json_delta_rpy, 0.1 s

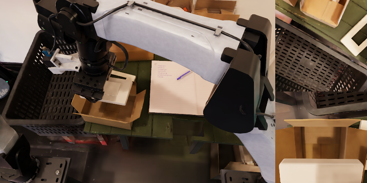R 195 129 135, 1 16 -99, 99 -13 -1, 72. L 381 239 195, 16 -29 -94, -86 -51 1, 41. Camera -65 -11 550, 52 7 -85, 8 -100 -4

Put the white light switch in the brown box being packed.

{"right": {"position": {"x": -0.9, "y": 1.7, "z": -0.1}, "rotation": {"roll": 0.7, "pitch": 0.0, "yaw": 0.3}, "grip": 0.70}, "left": {"grip": 0.42}}
